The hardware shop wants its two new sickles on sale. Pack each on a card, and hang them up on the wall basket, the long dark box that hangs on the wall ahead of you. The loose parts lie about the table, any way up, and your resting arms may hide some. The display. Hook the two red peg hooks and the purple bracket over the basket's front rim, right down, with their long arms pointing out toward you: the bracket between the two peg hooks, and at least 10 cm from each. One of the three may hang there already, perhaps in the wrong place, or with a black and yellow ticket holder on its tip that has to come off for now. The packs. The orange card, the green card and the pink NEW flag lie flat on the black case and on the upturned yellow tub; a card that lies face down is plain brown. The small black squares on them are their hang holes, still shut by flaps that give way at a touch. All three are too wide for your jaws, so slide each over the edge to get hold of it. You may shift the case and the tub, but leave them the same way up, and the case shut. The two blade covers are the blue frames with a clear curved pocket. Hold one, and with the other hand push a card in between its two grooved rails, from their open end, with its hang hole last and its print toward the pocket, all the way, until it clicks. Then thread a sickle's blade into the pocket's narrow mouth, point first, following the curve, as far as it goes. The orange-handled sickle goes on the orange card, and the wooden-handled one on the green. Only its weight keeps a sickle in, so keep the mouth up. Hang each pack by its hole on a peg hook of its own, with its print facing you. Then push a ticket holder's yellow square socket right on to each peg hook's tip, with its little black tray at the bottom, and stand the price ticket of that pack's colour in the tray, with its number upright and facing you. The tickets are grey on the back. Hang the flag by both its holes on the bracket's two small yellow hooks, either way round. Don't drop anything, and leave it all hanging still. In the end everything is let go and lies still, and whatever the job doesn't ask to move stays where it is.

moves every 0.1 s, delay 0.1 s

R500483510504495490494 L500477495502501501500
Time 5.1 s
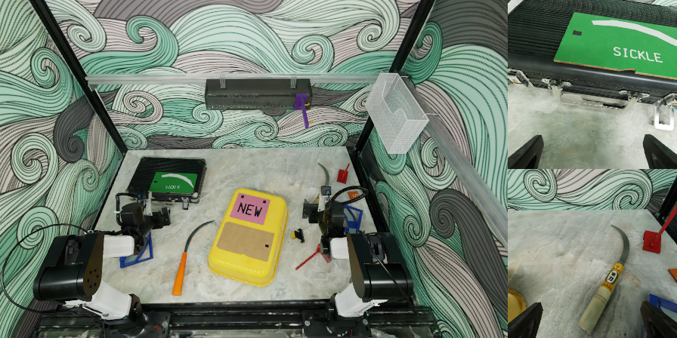C550 R563707384495534594600500506091 L407716384496554584600494508091

R499466520507490479494 L499455490505501502500
R498449528511486470492 L499433486508502503500
R497437531514484466495 L500426485509502504500
R498435526514484463492 L501432484505503504500
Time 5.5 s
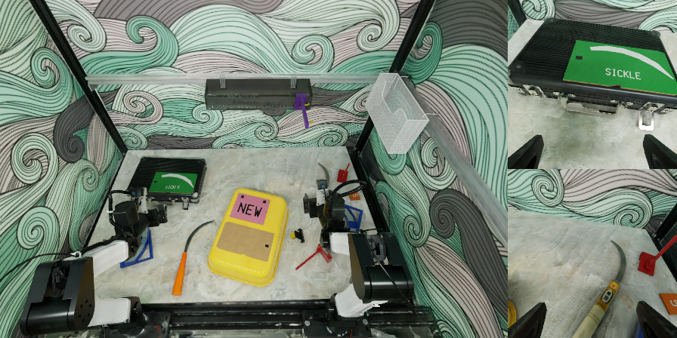C550 R563695391492528596596477515081 L407698380496545589600496507091

R498438521513485462494 L501437483503503504500
R497438517512486461491 L501439482502504504500
R496437514512487460494 L501438480502504504500
R496435511513489460493 L501460485500503503500
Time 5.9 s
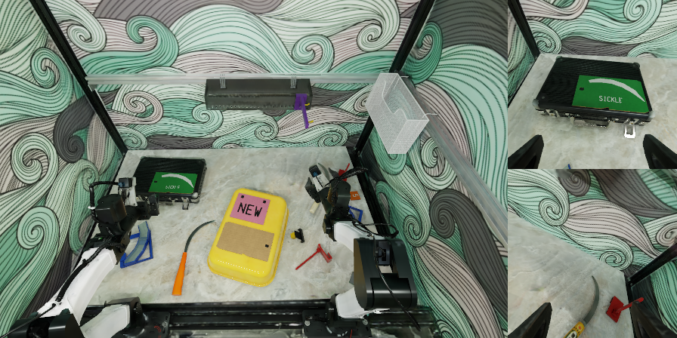C550 R562676399487518597579442521070 L407676376496538592600500505091

R496435508514490460500 L502481490499502502500
R492437508514489460495 L502500494497502501500
R488438509515489460500 L502502497497502501500
R481440511515488460500 L501498499
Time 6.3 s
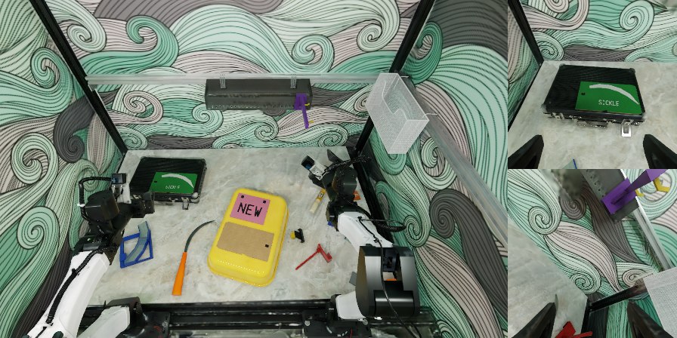C550 R560657403482509598549414517064 L407672373496540592600501504091

R477443513516488461500 L501495500
R473448514516488461500 L501493501
R470454515516488461500 L500492501
R476475511510491472500 L499492502
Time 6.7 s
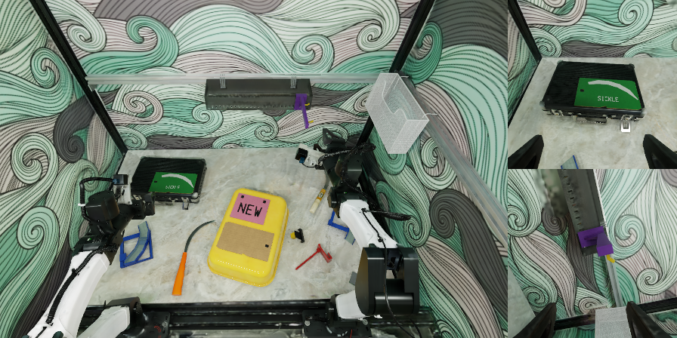C550 R553638407473499596513401503064 L408673373497541591600501503091

R485489505505494483500 L499493501
R493498501501497491500 L500496501
R495499501500498495500 L500498500
R496498501
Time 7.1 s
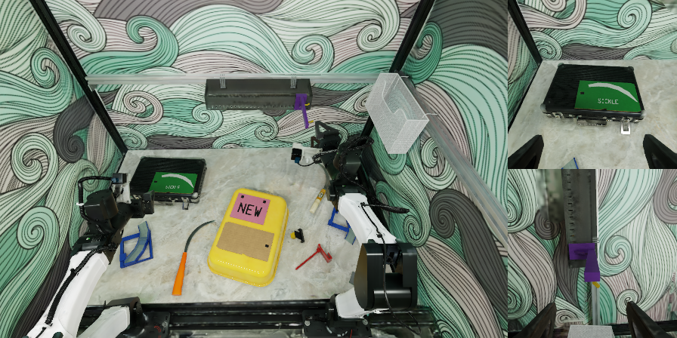C550 R550636408470500595499400499064 L408672373497540592600502502091

R496497501
R497497501
R498498501
hold
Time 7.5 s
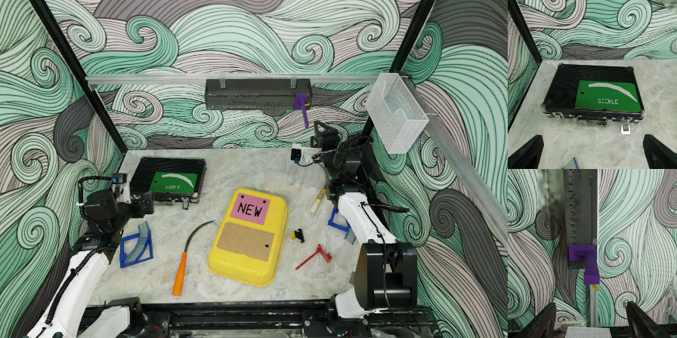C550 R549635408468500595497400499064 L408672373497540592600502502091

hold
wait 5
R497498511
R494498522500500501500
R492499531
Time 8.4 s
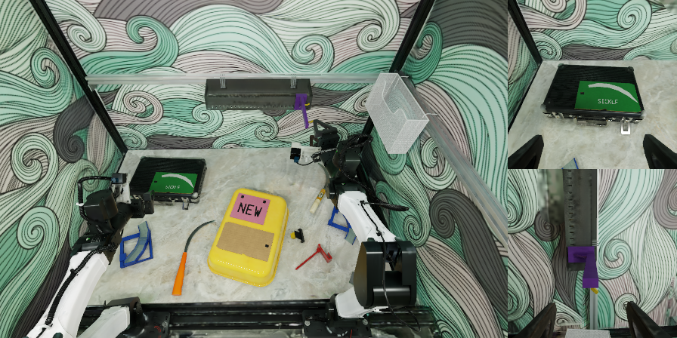C550 R548635410468499595497400498064 L408671373497539592600502502091

R493501531500501502500
R497501521
R500499517500503502500
R501496515500503502500
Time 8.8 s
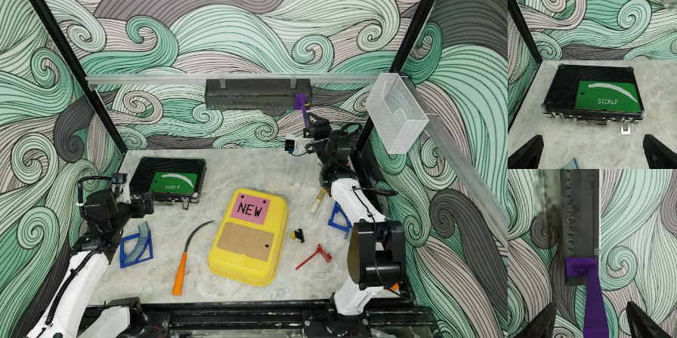C550 R544636420466500594497400499064 L408671373497539592600502502091

R501495516501503502500
R501500514500503502500
R502503510499503502500
R503503509499503501500
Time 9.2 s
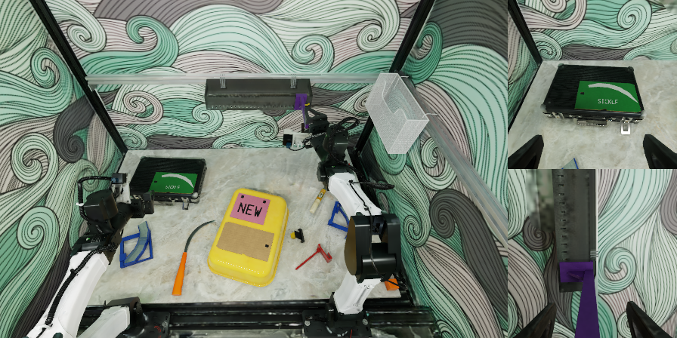C550 R543634424466498594498400498064 L408671373497539592600502502091

R503500508499503501500
R502500509499503501500
R502501510
R502503509
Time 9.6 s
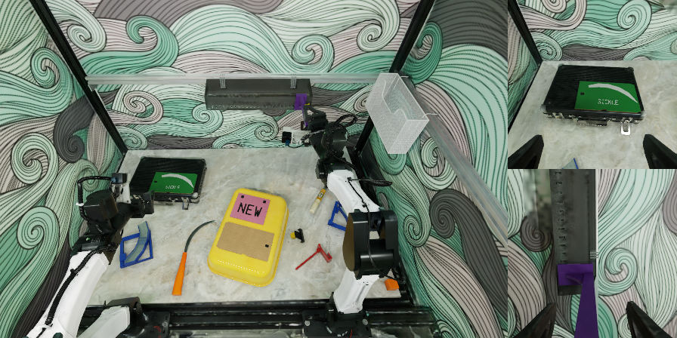C550 R543633426466498594498400497064 L408671373497539592600502502091

R503504506
R504504503
R504503502
R504502502
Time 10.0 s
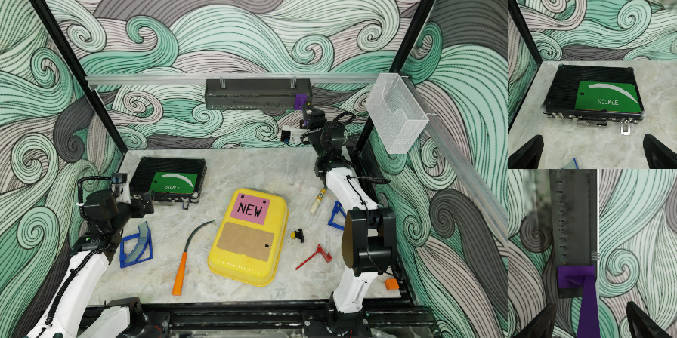C550 R542634427466499594498400498064 L408671373497539592600502502091

R504502502
R503502502
R502502501
hold
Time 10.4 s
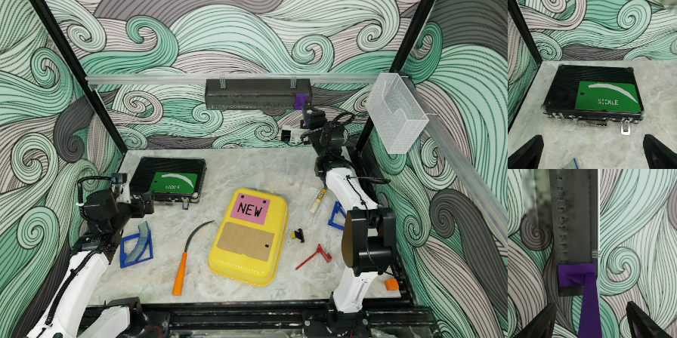C550 R543634428468499595498400499064 L408671373497539592600502502091

hold
hold
hold
R500500500500499500460
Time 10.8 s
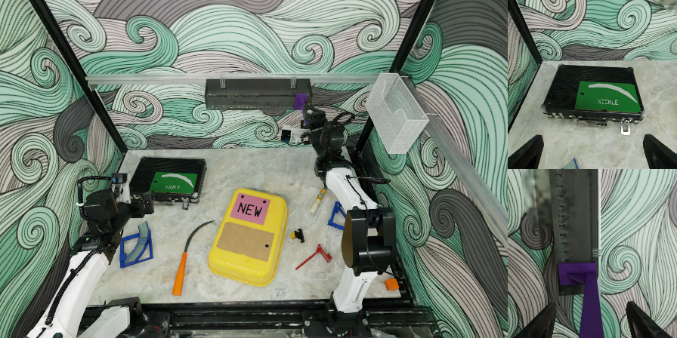C550 R543634428469499595498400499064 L408671373497539592600502502091

R500500500500499500460
R499500500500499500460
R500500500500499500475
R500499498501500500484
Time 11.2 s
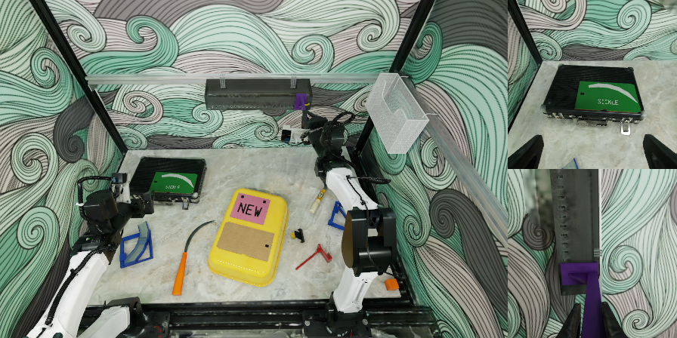C550 R544635428469500595499400500017 L408671373497539592600502502091

R500499498502500499484
R500499498502500499484
R500494498500500499490
R500488497498500499490
R500483497497500499490
R500479496496500499490
R500478495
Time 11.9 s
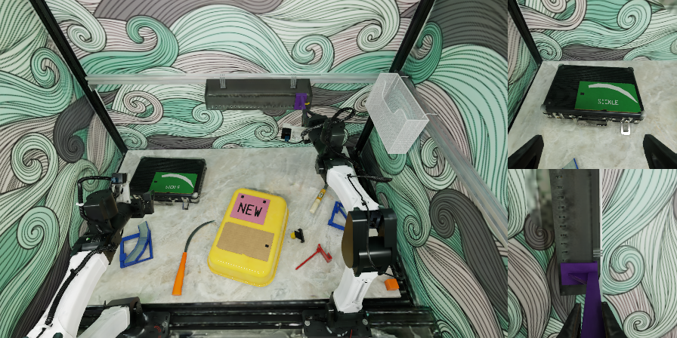C550 R543633428469504595499400504016 L408671373497539592600502502091

R500479494498500499490
R501481493
R501481493
R501480493
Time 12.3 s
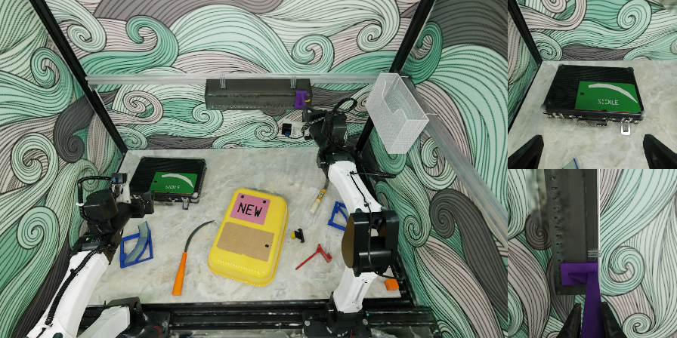C550 R543630428469508595499400508016 L408671373497539592600502502091

R501478493
R501476493503500500490
R501475493504500500490
R501475494504500500490
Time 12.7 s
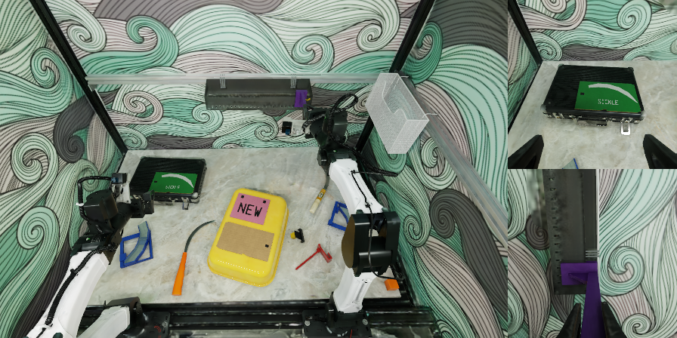C550 R543628428468509594499400509016 L408671373497539592600502502091

R501476494504500500490
R501476494504500500490
R501477494503500500490
R501482494
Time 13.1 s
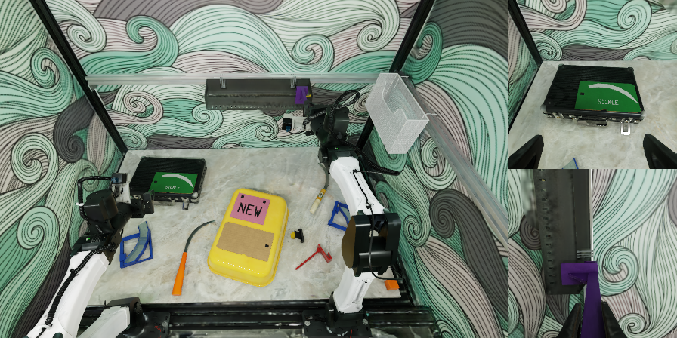C550 R543624428468508595499400508016 L408671373497539592600502502091

R501484495
R501488495
R501488495503500500490
R501486495504500500490
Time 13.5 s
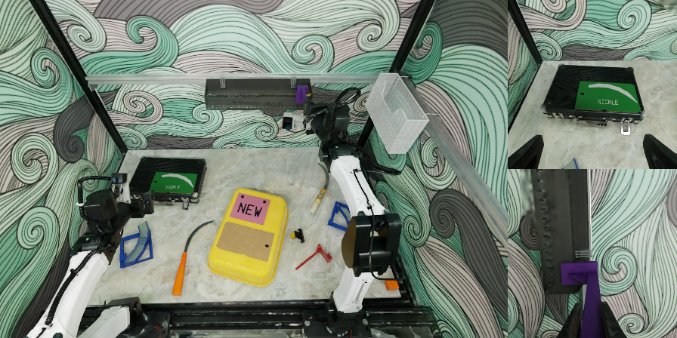C550 R543624428468509594499400509016 L408671373497539592600502502091

R501486495504500500490
R501486495504500500490
R501486495504500500490
R501487495504500500490
R501487495504500500490
R500488496503500500490
R500491497
R500496499
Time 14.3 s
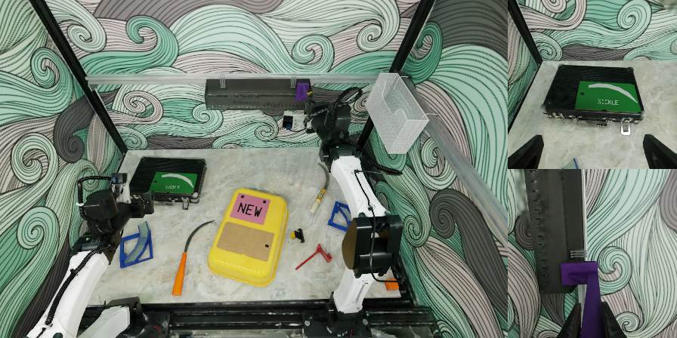C550 R543620427468506595499400506016 L408671373497539592600502502091

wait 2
R500502501
hold
R500502501
R500502500
R500503501
R500503501
R500503501
R499503500
R500503501
R500503501
R477499488496498499490
R453496476494497499490
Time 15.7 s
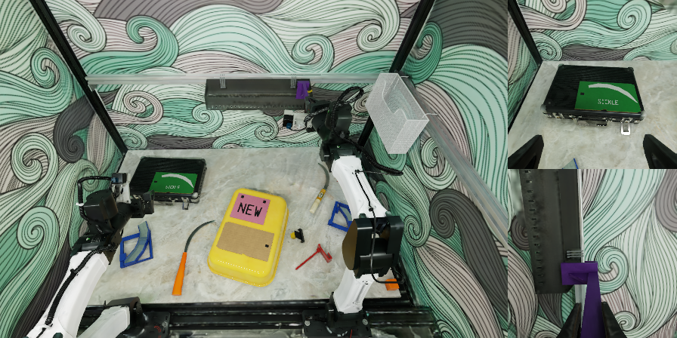C550 R543620426469506595499400506016 L408671373497539592600502502091

R432493468492496498490
R425488465493497498490
R431493484496501500490
R438504505497506501490
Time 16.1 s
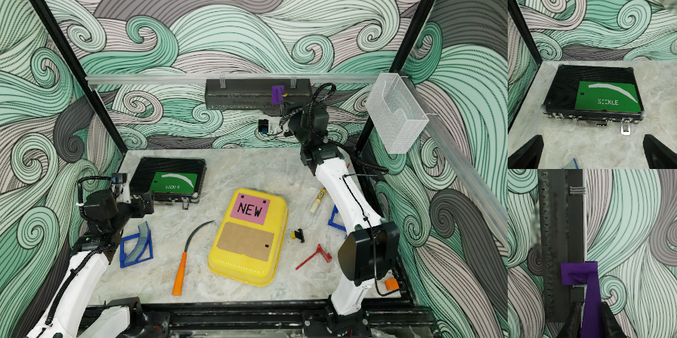C550 R519616417460511591497401510016 L408671373497539592600502502091

R459516526497508501490
R475530541494509501490
R493534535493508500490
R504524522495507500490
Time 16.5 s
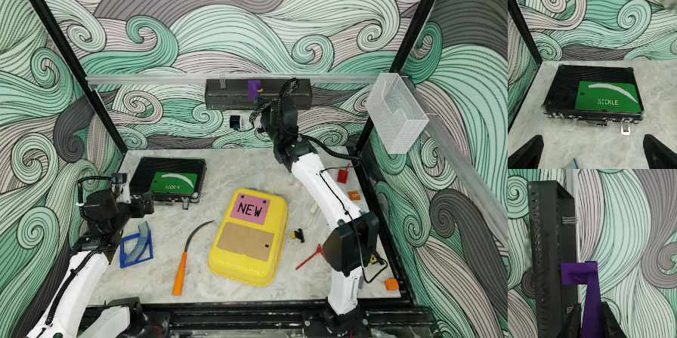C550 R502616422463510592498401510016 L408671373497539592600502502091

R505513509497504500490
R504506506499503501490
R503506505
R503506505
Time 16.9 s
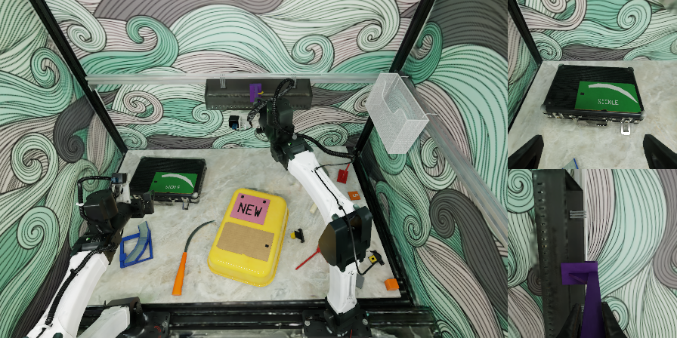C550 R502618423465512593498401512016 L408671373497539592600502502091

R502506505
R501506505
R501506504
R500505504
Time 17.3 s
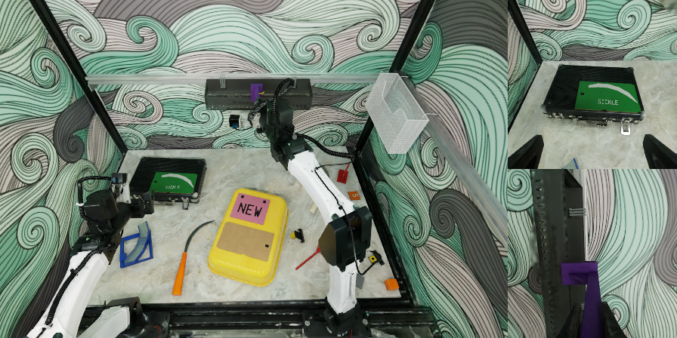C550 R503619423466512593499401512016 L408671373497539592600502502091

R500504503
R499502502
hold
hold
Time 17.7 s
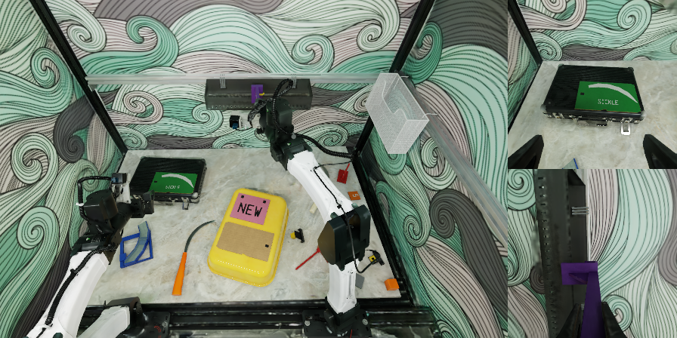C550 R503620424466513593498401513016 L408671373497539592600502502091

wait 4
R501501503
R502502506499500500490
R501503508
R500505509498500500490
R499509508497500500490
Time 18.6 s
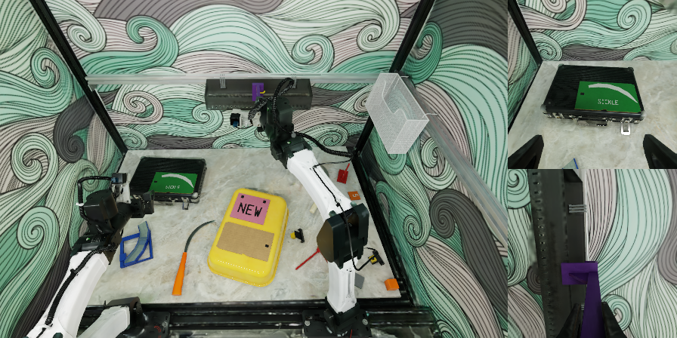C550 R504619427467511594499401512016 L408671373497539592600502502091

R498512507496500499490
R499517504496500499490
R499519502497500499490
R500522501497500499490
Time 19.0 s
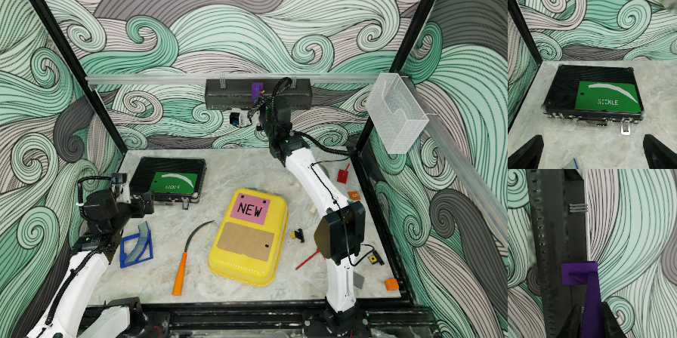C550 R503621428467512594499401512016 L408671373497539592600502502091

R500524501
R501519499
R501514498
R500516497500499500490
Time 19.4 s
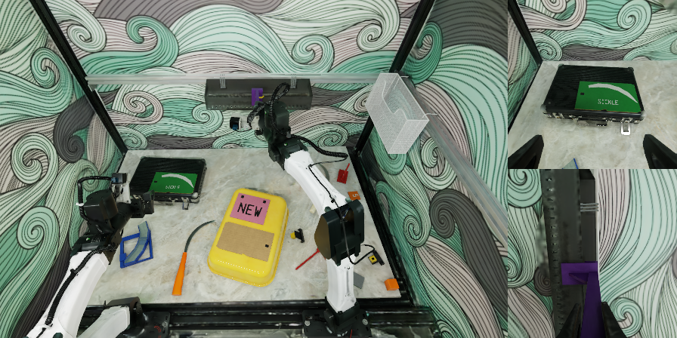C550 R503626429468513594499401513016 L408671373497539592600502502091

R498518497
R498520497500499499490
R499521497
R499518497
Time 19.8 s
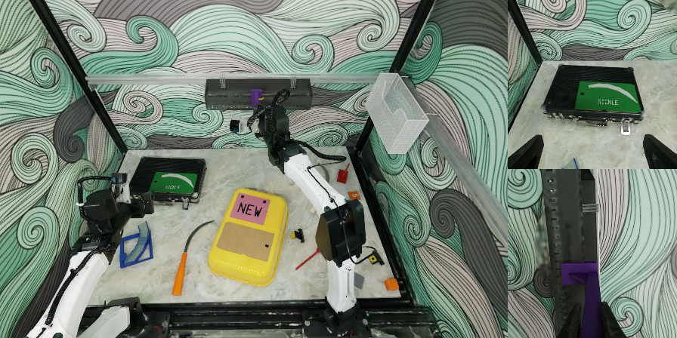C550 R503629429467510594500401510016 L408671373497539592600502502091

R500517497
R501518497499500498490
R501517497
R501515496
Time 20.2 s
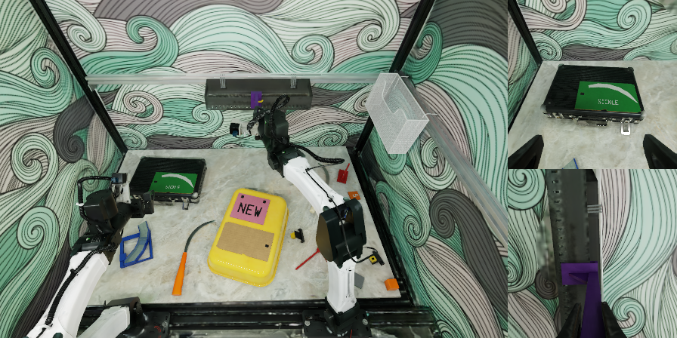C550 R502631429467508594501400509016 L408671373497539592600502502091

R501512495
R502511494499500498490
R502511492
R502509493
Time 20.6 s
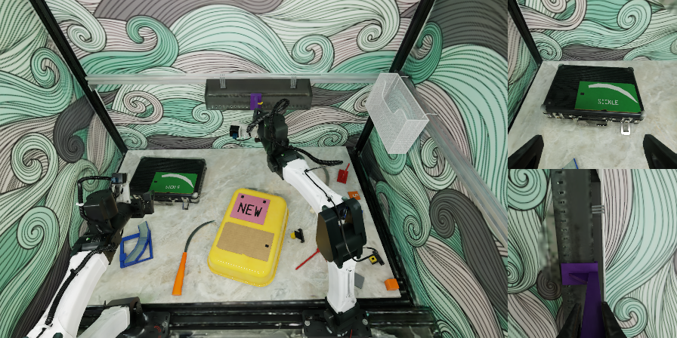C550 R502633428467507594501400507016 L408671373497539592600502502091

R502508493498500497490
R502507493497500497490
R502507493497500497490
R502507494497500497490
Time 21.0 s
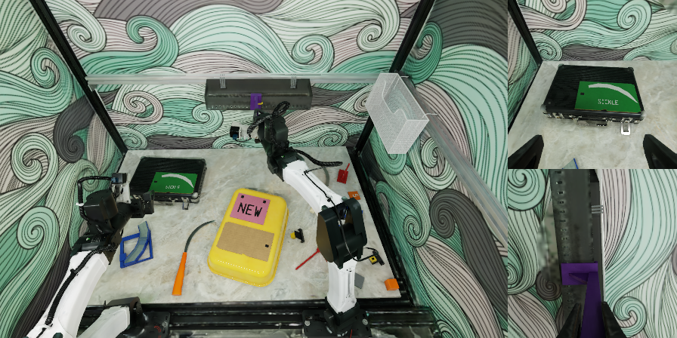C550 R502633428467506594502400507016 L408671373497539592600502502091

R502507494497500497490
R502507494496500497490
R501507496496500498490
R501507496496500498490
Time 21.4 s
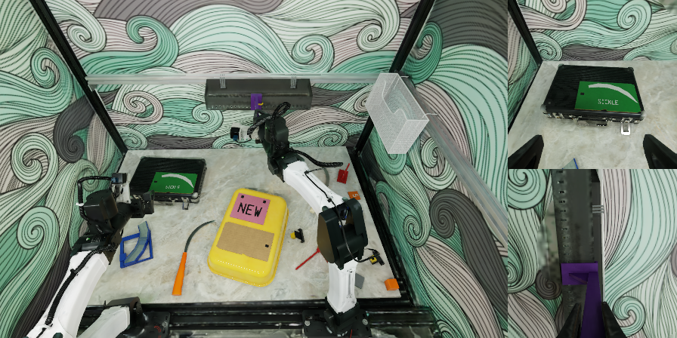C550 R502633428467506594500400506016 L408671373497539592600502502091

R501506496496500498490
R500503497498500498490
R500500499500500498490
R500500498500500499523
R500500498500500499523
R500499498500500500518
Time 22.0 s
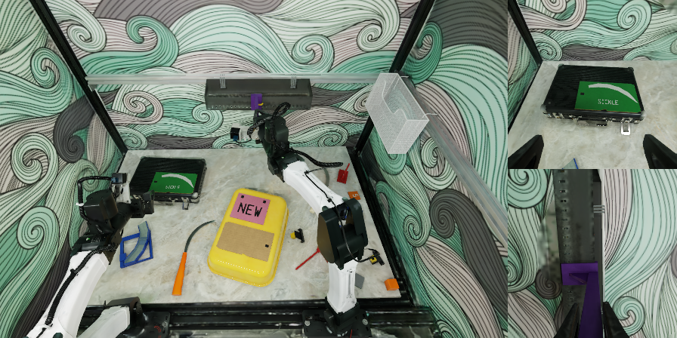C550 R502634428467507594499400507037 L408671373497539592600502502091

R500496498
R500495498
R500495498
R504495482
R509495465
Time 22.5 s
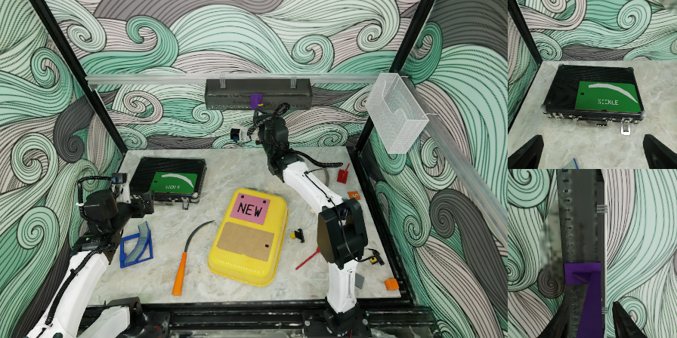C550 R503635427467508594499400508038 L408671373497539592600502502091

R531497462497501504500
R549494469495502509500
R561503478490502514495
R569518483484502517495
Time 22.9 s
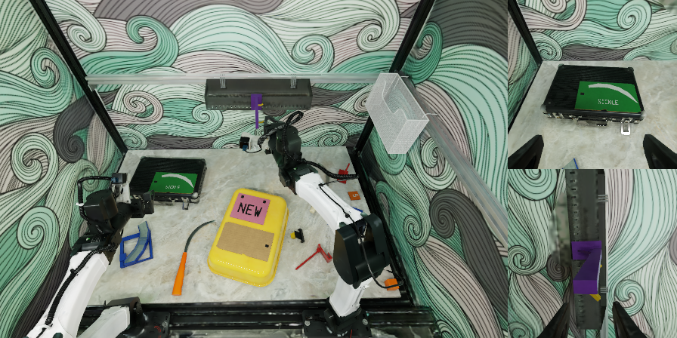C550 R514634416470510595502401511037 L408671373497539592600502502091

R563533481479502521495
R555542478477502525500
R547549483477505529500
R543552491477509532500
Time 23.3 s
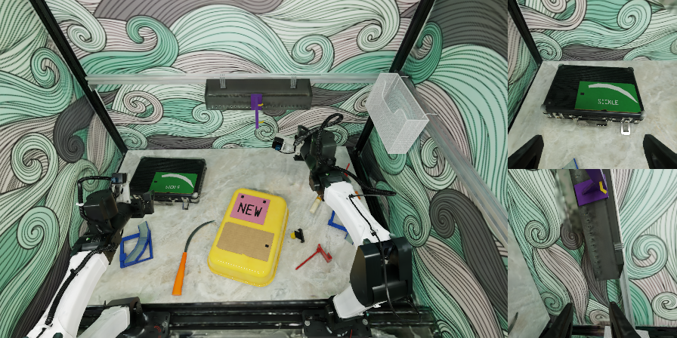C550 R543642409477522595525407528031 L408671373497539592600502502091

R536556503479512533500
R532559510479515534500
R529563515481518533500
R529570518481521533500
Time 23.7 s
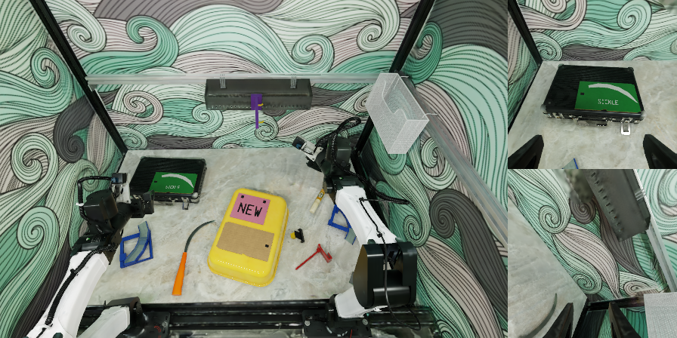C550 R555653410483531594552422535031 L408671373497539592600502502091

R532572516483524532500
R535570513484527532500
R538568510487529531500
R538566508489530530500
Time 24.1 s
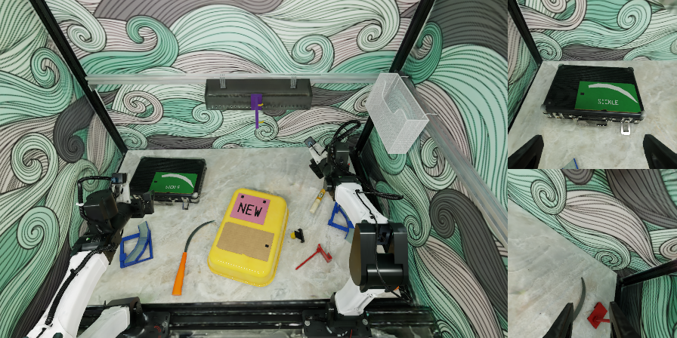C550 R566675414495545589582451529031 L408671373497539592600502502091

R539565505490532529500
R541564504491533528500
R547559506490533527500
R553556510489533527500
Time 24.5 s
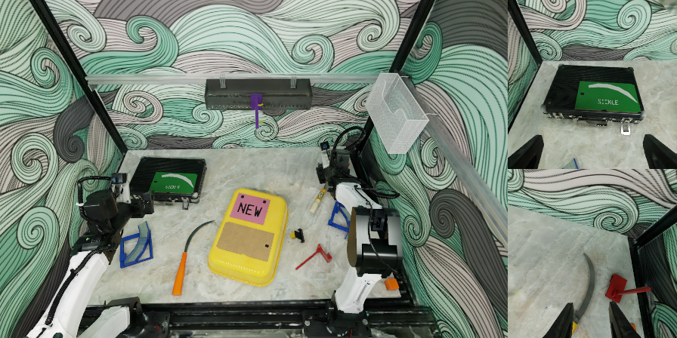C550 R577691414508554584596473508031 L408671373497539592600502502091

R560548513488532526500
R563544512487531526500
R542535505489522519500
R518529498492512513500
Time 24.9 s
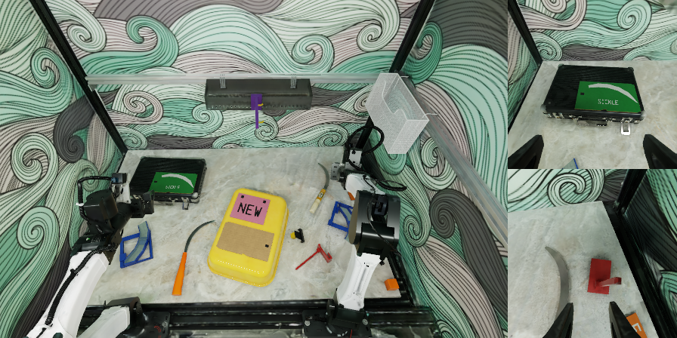C550 R600703418522566572596497474031 L408671373497539592600502502091

R499523494493504509500
R492518499495501506500
R493516501496500504500
R494514503497499503500
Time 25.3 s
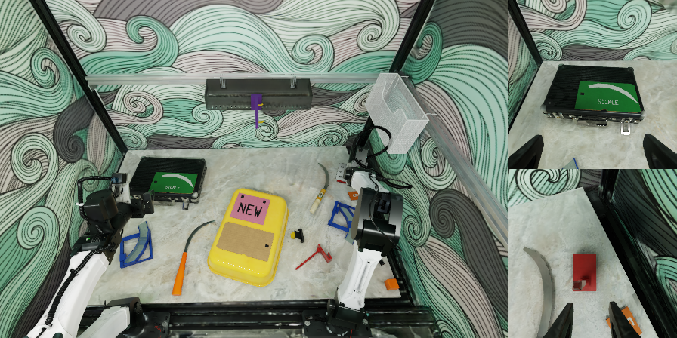C550 R601706416522570568595500469031 L408671373497539592600502502091

R495512503498499502500
R497508502
R499503502
R500499502
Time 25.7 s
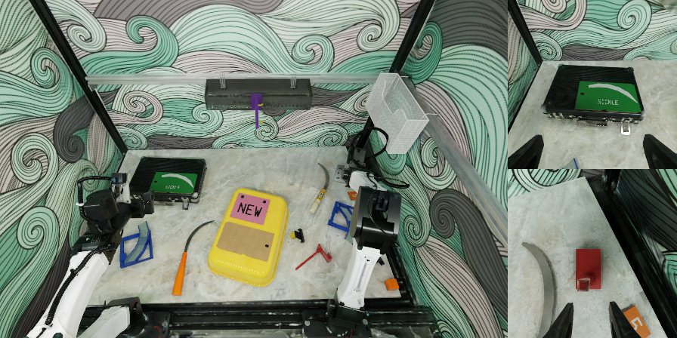C550 R600709416520572567595501469031 L408671373497539592600502502091

R500498502
hold
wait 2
R499507506
R498513510499500499500
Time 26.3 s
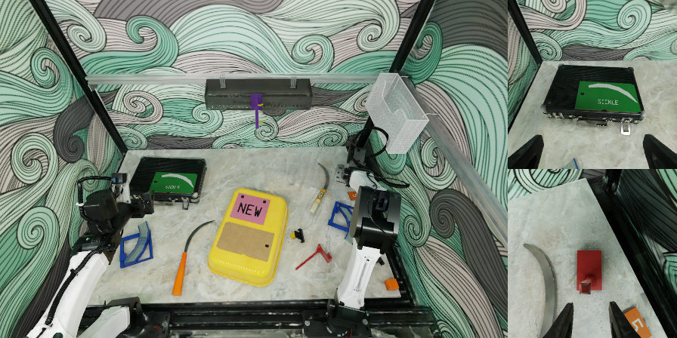C550 R599709417520571567595502470031 L408671373497539592600502502091

R497514511
R501513510
R505507509
R508503510502502499500
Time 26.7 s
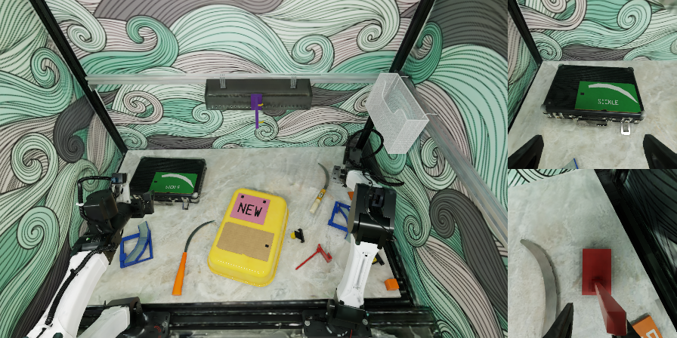C550 R598715420519573565596501471031 L408671373497539592600502502091

R509502509502502499500
R508503508502502499500
R508504507
R507505507
